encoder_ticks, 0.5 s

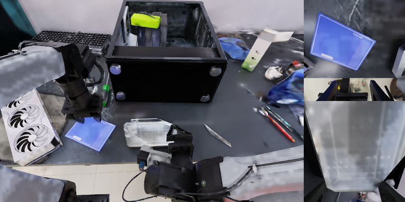R joints 83 66 17 -15 66 -27, 175 -69 87, 93 6 -36, 36 0 93, 79. L joints -9 83 62 -68 1 -11, 235 190 107, 1 -2 -100, 3 -100 2, 51. Camera -67 10 564, 63 -3 -77, -3 -100 1
2992,2795,2241,1878,2799,1741,79,1944,2987,2749,1269,2060,1925,51

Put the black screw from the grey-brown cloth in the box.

2888,2715,2318,1802,2641,1683,69,2147,2905,2729,1270,2061,2148,57
